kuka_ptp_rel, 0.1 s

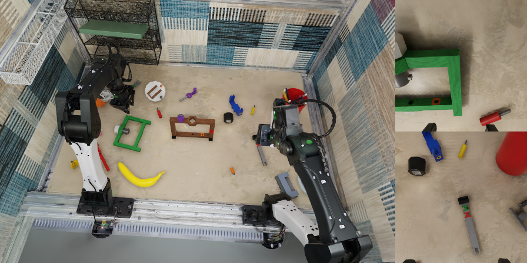R joints 15 50 57 -58 9 12, 239 -266 225, 62 1 -79, 1 -100 -1, 62. L joints -1 116 98 -69 8 -80, 395 277 96, 2 -13 -99, 98 -18 4, 38. Camera -184 -28 946, 49 1 -87, 6 -100 2

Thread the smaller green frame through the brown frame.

R: GRIP(62.7)
L: PTP_REL {A1 0.04, A2 -0.03, A3 -0.02, A4 0.05, A5 0.11, A6 -0.03}
L: GRIP(38.1)
